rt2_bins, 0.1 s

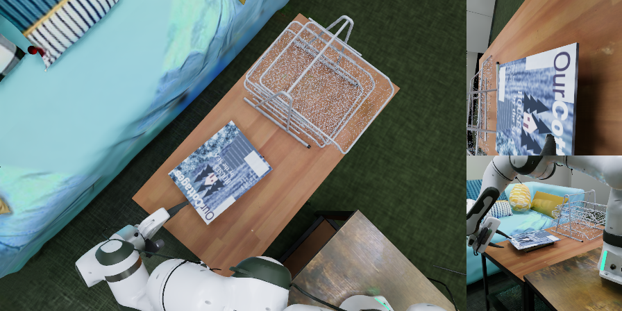R 591 158 65, -8 -81 -58, 6 58 -81, 56. Camera 456 31 1168, 12 -10 -99, -70 -71 -1

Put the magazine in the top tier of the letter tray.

0 128 128 128 127 128 128 82
